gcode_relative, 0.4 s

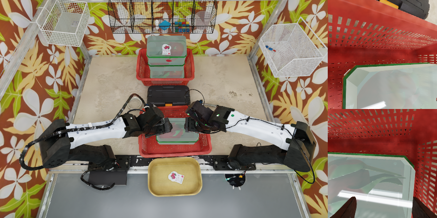R 154 -103 103, 28 25 -93, 2 -97 -25, 68. L 150 41 94, 30 -49 -82, 3 -86 52, 91. Camera -185 27 887, 49 1 -87, 0 -100 -1

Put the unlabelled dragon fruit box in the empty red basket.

T1 G91 G1 X-5.2 Y-14.8 Z-24.4 A-3.7 B1.6 C-0.3 S68.0
T2 G91 G1 X-6.0 Y18.4 Z-33.5 A5.1 B2.1 C0.7 S90.6
